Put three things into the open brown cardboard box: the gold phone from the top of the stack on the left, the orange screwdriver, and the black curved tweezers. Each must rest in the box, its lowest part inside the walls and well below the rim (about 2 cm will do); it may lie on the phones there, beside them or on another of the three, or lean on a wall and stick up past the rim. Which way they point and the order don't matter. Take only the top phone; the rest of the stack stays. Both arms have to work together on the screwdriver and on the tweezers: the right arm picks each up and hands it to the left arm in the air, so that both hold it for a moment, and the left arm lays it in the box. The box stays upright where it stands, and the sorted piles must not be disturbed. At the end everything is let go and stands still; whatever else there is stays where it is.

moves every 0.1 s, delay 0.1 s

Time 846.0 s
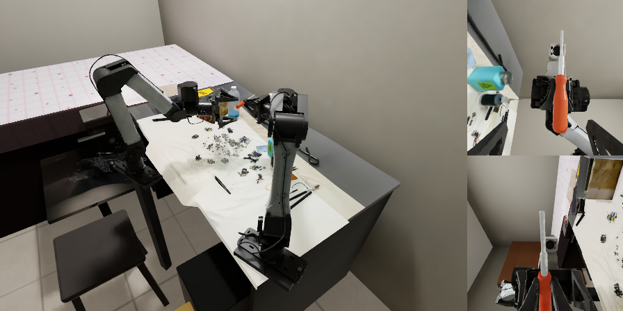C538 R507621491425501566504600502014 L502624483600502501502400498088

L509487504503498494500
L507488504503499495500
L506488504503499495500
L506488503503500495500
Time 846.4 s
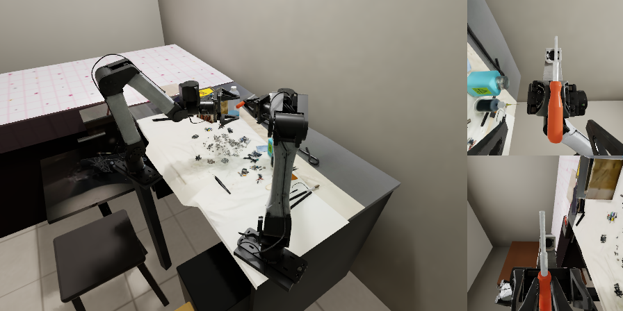C538 R507621491425501566504600502014 L503624483600502502502400498088

L506488503503500495500
L505490502502500496500
L503492501502500497500
L502496500
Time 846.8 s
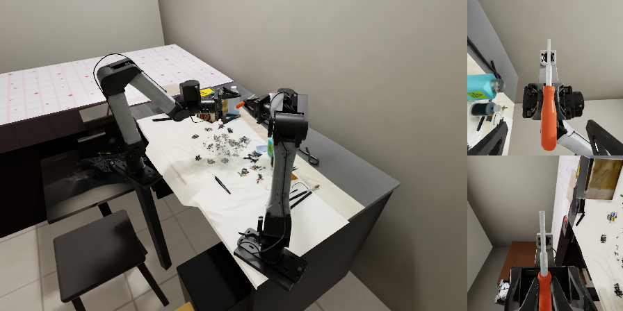C538 R507621491425501566504600502014 L504621484600499502499400496088

L501499500
hold
hold
hold
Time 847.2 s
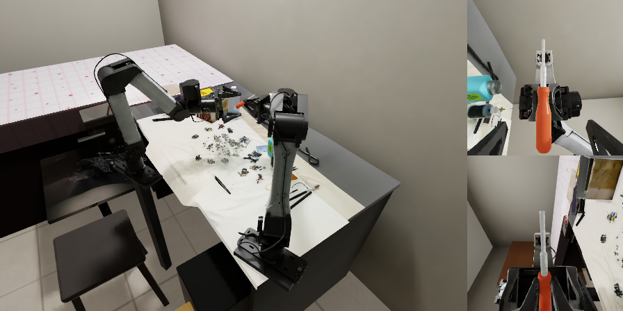C538 R507621491425501566504600502014 L505620484600497502497400495088

L501502499500500500460
L502503499500500500460
L502503499500500500460
L501502499500500500460
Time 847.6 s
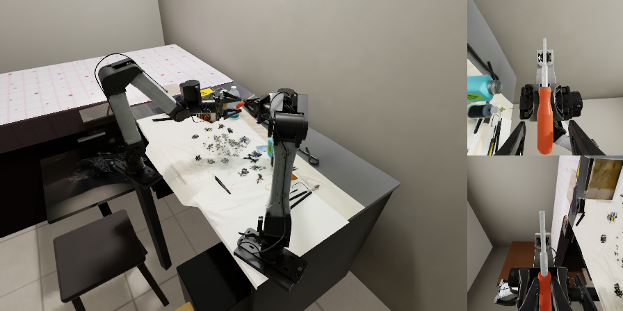C538 R507621491425501566504600502014 L505621484600497502498400495044

L500500500500500500461
L500500500500500500482
L500500500500500500486
L499499500500500500486
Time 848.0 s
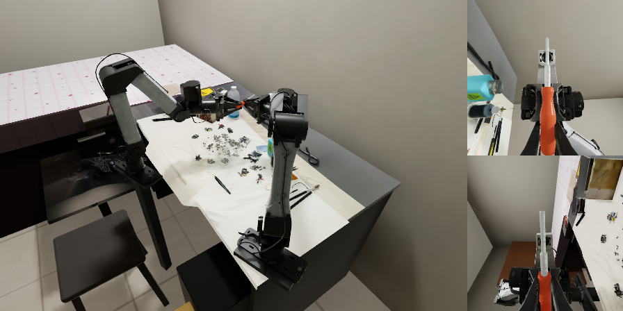C538 R507621491425501566503600502014 L505621484600498502498400495015

L499499500500500500486
hold
R500501500500500500515
R500501500500500500515
R500501500500500500513
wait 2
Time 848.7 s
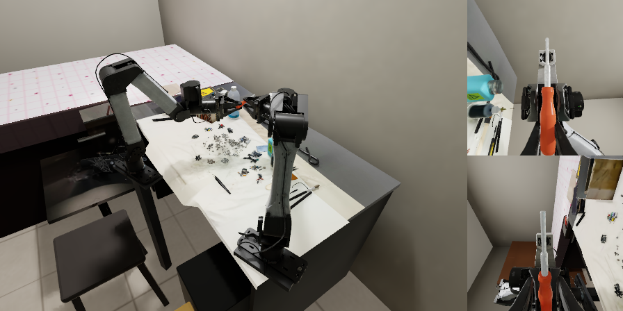C538 R507621491425501566504600502028 L505621484600498502498400495015

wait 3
R506502490500500499500 L487500511
R512503481500499497500 L474500522
R512505477500496493500 L467502530502500504490
R509502476500494490500 L466507531504501509490
R506503478499493488500 L474511522506504513490
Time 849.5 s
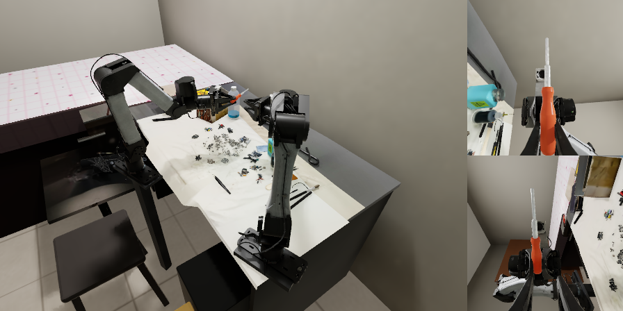C538 R508621488424503565507600503028 L498619493600497506498400493015

R501507477498492487500 L480513518507505516490
R500509477497491487500 L485512519508506516490
R500509477497492488500 L485512520508505517490
R499509476497492488500 L485514521508505517490
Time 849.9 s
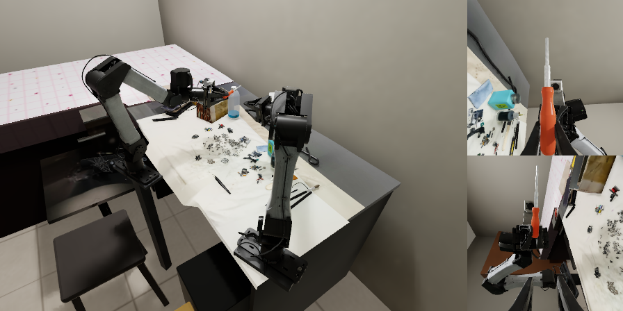C538 R508622483421513559519598505028 L492620502599509506510401486015

R498510474497492488500 L485515520508504517490
R496509472497491488500 L485516520508504518490
R494509470497491488500 L485517521507504518490
R493509469497490487500 L485520523507504519490
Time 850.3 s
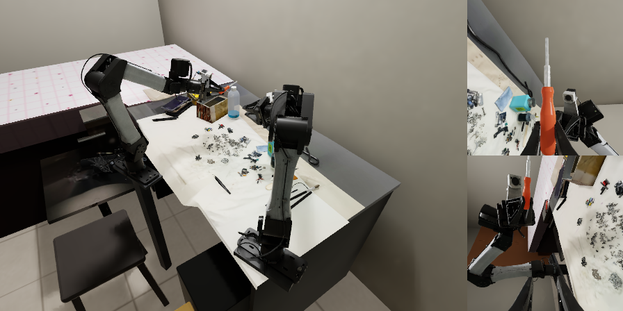C538 R507624477419524553533594507028 L487618512597524508525407474015

R492509469496490486500 L484524524506504520490
R492510469496490484500 L482525526506504521490
R490512467496490483500 L480525528507503522490
R487516462495488480500 L477526534509503524490
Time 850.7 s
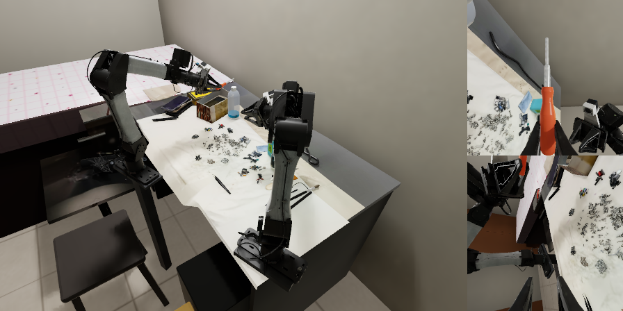C538 R505625471419536546546588511028 L482620523592539511540415464015

R487519459495486477500 L475529538511502527490
R486522457495485474500 L472533542512502529490
R487524455495484472500 L470537543512502531490
R488526454495484471500 L468541545513502532490
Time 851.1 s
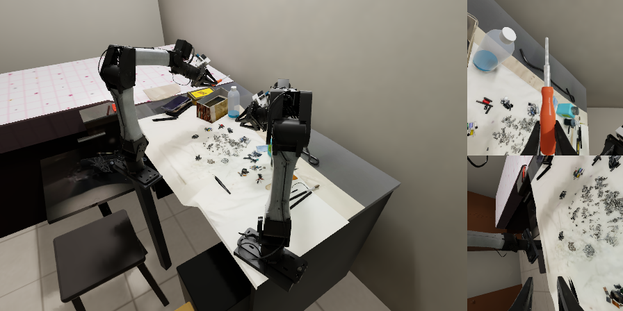C538 R499631462424555535563575519028 L476623538580557518558433453015

R491527455495484470500 L466543548513502532490
R493529457495484470500 L467546548513501532490
R495531459495485470500 L469547549513501532490
R496533459495485469500 L476547543514501532490
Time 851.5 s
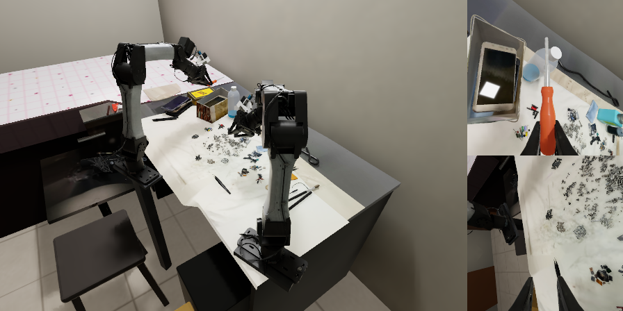C538 R494636454436573524577557530028 L470631552564571528571457445015

R497536458494486469500 L482545539514501532490
R499537458493486469500 L489548533513501529490
R501537459493486469500 L495551530512500526490
R503536460494487468500 L501557522508501518490
